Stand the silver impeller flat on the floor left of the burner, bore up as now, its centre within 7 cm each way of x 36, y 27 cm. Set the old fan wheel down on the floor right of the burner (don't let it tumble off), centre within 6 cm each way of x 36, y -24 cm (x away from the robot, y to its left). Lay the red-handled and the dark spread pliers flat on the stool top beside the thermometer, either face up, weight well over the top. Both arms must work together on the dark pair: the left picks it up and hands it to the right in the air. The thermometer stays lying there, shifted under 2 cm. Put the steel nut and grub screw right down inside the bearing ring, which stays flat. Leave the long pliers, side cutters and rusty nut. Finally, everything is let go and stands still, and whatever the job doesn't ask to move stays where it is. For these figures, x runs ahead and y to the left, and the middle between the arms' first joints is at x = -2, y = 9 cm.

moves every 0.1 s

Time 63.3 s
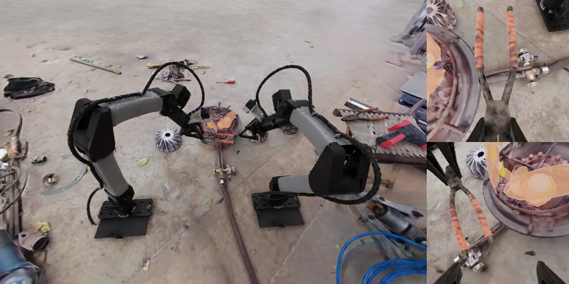C549 R537629381428566523549525584075 L496636378567573491491496400025

R488487493511482496500
R490488495510483496500
R491489495509484496500
R489487495510484497500
R492489497508488498500
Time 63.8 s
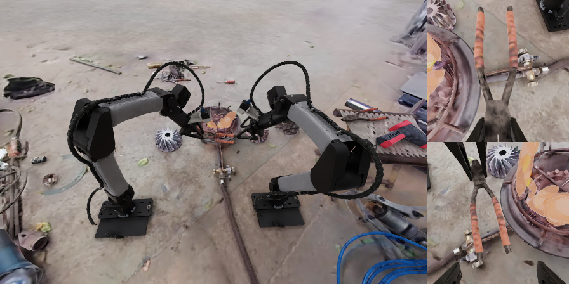C549 R532626377427566514529513595075 L496636378567573491491496400025

R494490497507490498500
R494490498506490498500
R492489498507489499500
R492489498507489499500
R492490497507489499500
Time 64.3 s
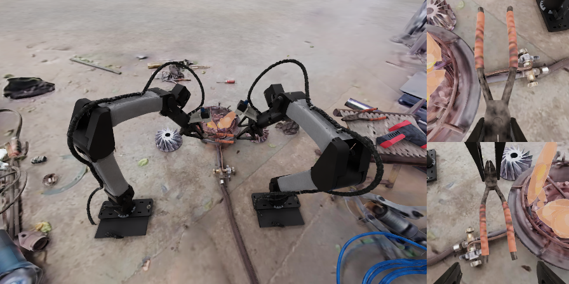C549 R529625375426567509517506598075 L496635378567573491491496400025

R494491498506492499500
R496492500504495499500
R498493501503497500500
R498493502502498500500
R498493502
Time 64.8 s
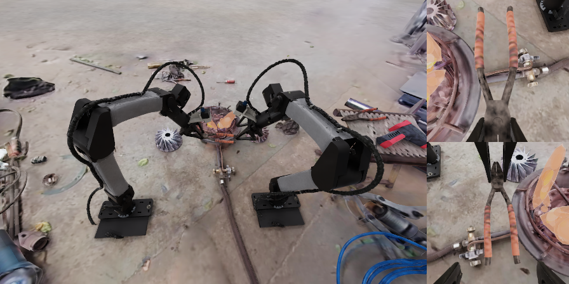C549 R529624375426567507512503599075 L496635378567573491491496400025

R498493502
R498494502
R499497501
hold
hold
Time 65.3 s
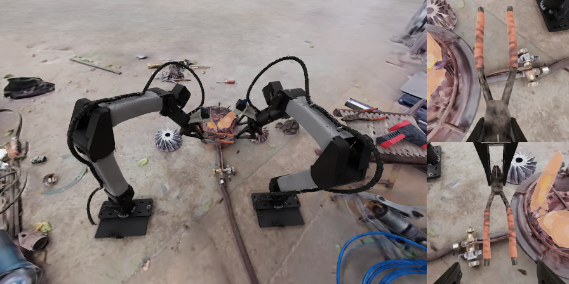C549 R528623375426567507511502599075 L496636378567573491491497400025

hold
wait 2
R491510502
R483520503500499500500
R478528505500499500500
R481531508
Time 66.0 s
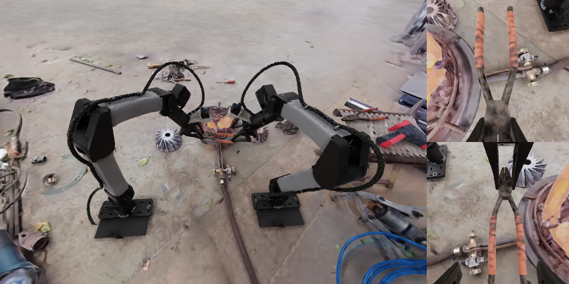C549 R523627373425566502506503600075 L496636378567574492491497400025

R485526512501503498500
R491517512502504498500
R494516511502504498500
R496517509501504499500
R497519507501504498500
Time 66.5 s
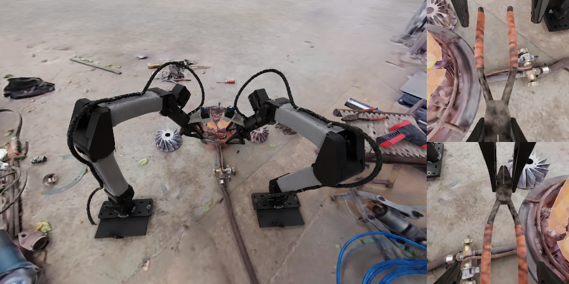C549 R518632375425566502505502600075 L496636378567574492491497400025

R497518507500504498500
R498516507501504498500
R499516507501504498500
R500517505500504498500
R500516505500503498500
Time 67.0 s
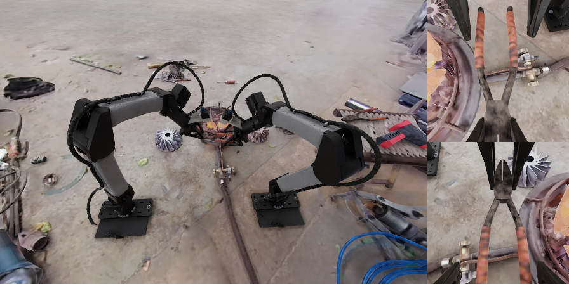C549 R517635375425566503506502600075 L496636378567574492491497400025

R501513505500503498500
R501511505500503498500
R502509504500503498500
R502509503500503498500
R503510503500503498462
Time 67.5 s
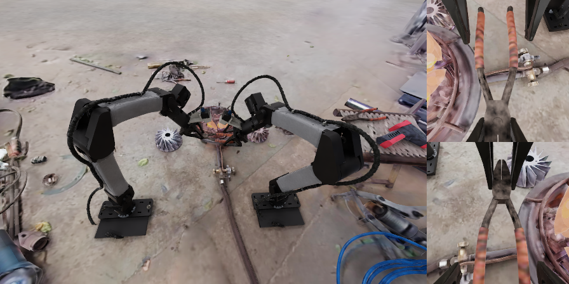C549 R516636376425566503505501600075 L496636378567574492491497400025

R503510503500504498462
R503508503500503498480
R503506501499503498488
R503505500498503497488
R503505500498503497488
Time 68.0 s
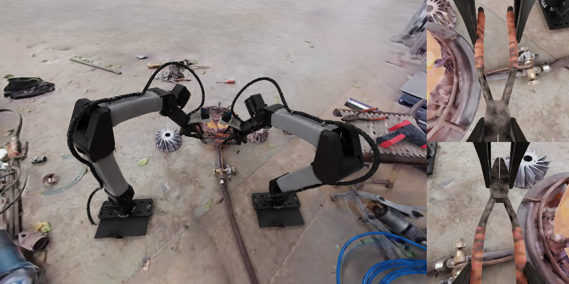C549 R516637377424565504506500600050 L496636378566574492491497400025

R503504500498503497490 L501499499
R503504500498502498490 L502499500
R503504500498502498490 L502499500
R503504500498502498490 L502498500
R503504500498502498490
R503504500498502498490
R503504500498502498490
R503504500
R502504499
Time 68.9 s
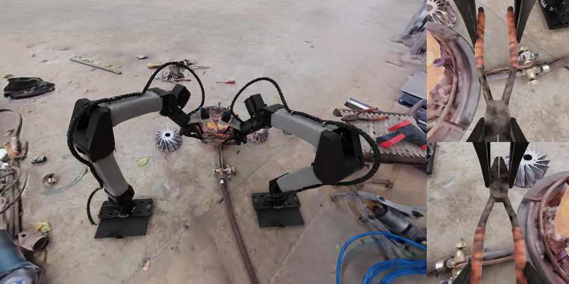C549 R516638376425566505507500600050 L495636378566574492491497400025

R502503499
R502503500
R501502500 L501498500500500498522
R501502500 L501498500500500498522
L500500499500500500516
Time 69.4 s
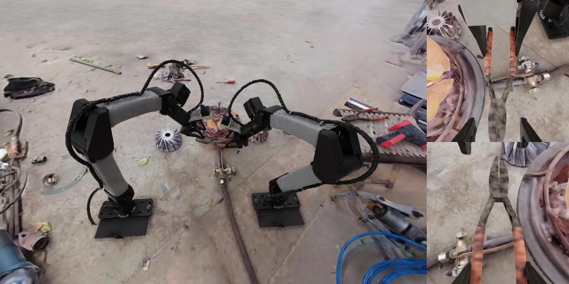C549 R520645375434575504515508599050 L498631379572569493491500400045

R489482502507493508490 L493511497498500506500
R484472506511491513490 L481509498497499509500
R483471506511492513490 L471499499496499509500
R498472503509492513490 L465487499497499508500
R514474499507493512490 L463479495498501507500
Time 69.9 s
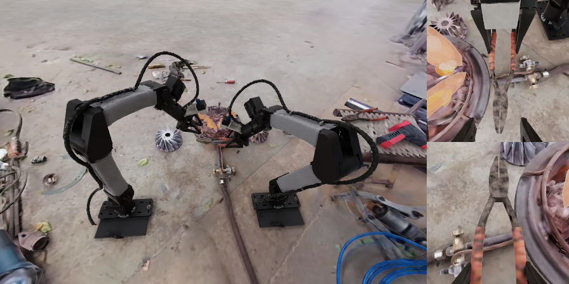C549 R521642377432573507513503599050 L493626381571570495493500400046

R529478494504496510490 L466477483498502506500
R535483487500498507490 L469475475497503505500
R532480481497504506490 L471474469496503505500
R529476479496510506490 L473474469496502505500
R527471480496515507490 L479487475495502505500
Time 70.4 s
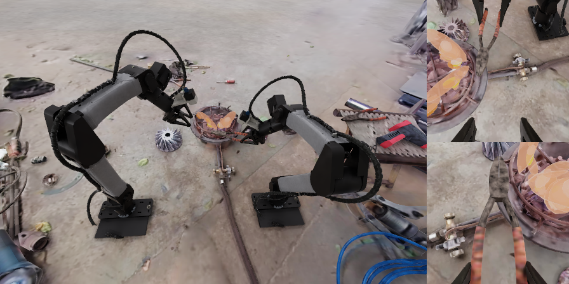C549 R536637378432571518523497597050 L484613377571570496493502400046

R527469481495517508490 L485499481494502505500
R526471484493520508490 L490509488494502505500
R525473484492521509490 L493512493495501505500
R524475484492522509490 L494511495496501505500
R523476485492523509490 L494511496496501504500
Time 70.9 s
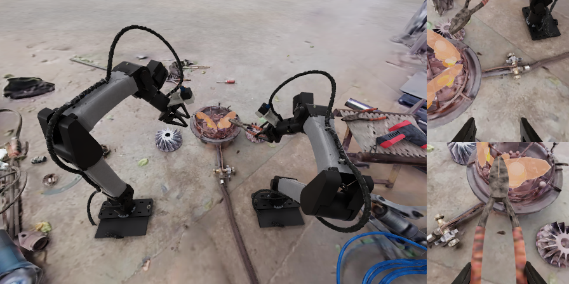C549 R553624376441568543554494584050 L482610372570571494492500400046

R521477486493523509490 L495510497497501504500
R521478488493523509490 L496509499497500504500
R521479489494523509490 L498508500498500503500
R522480490494523509490 L499507501
R521482491495524508490 L499504501
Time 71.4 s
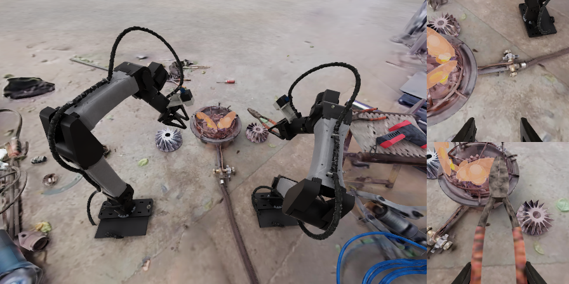C549 R565614374456567560579496561050 L481612372569572492491497400046

R521482492495524508490 L499503501
R521483492496524508490 L499503501
R523482494497525508490 L500502500
R523483495497525507490
R522483495497525507490
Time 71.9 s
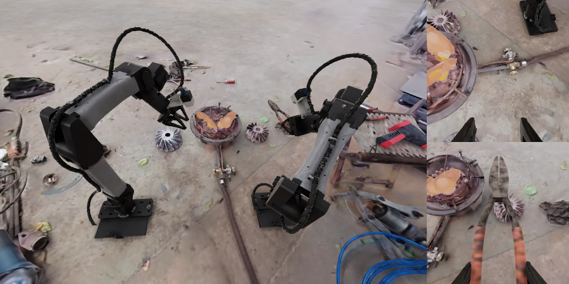C549 R575606372477565572595498532050 L480612372568573492491497400046

R524484496498525507490
R526484496498527507490
R528484497499527507490
R528483498499527506490
R531483499499528506490
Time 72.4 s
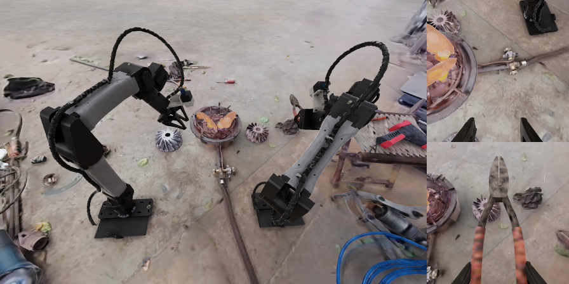C549 R585599370498565576600500502050 L480613372568573492491497400046

R533484499500528505490
R537486499500529505490
R539487500501530504490
R541486501501530502490
R543486501502530501490
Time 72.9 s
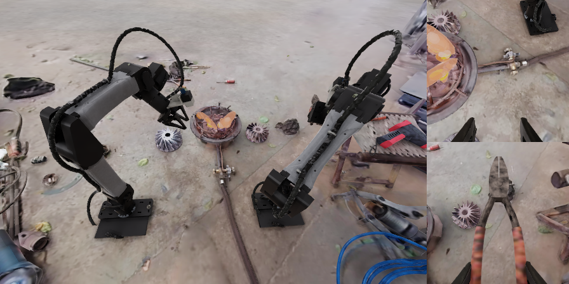C549 R596594368522568570594505466050 L480613372568573492491497400046

R547485501503531499490
R548485501504530498490
R550486501504531497490
R552487501505531497490
R555489500505532496490
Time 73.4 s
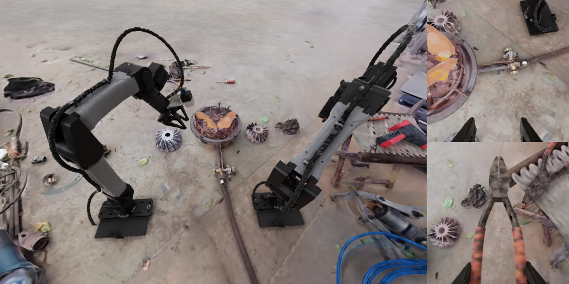C549 R608593366540570559580506440050 L480613372568573492491497400046

R557490499506532495490
R556491498506530494490
R553492498506527494490
R546493499505523493490
R535494500504517494490
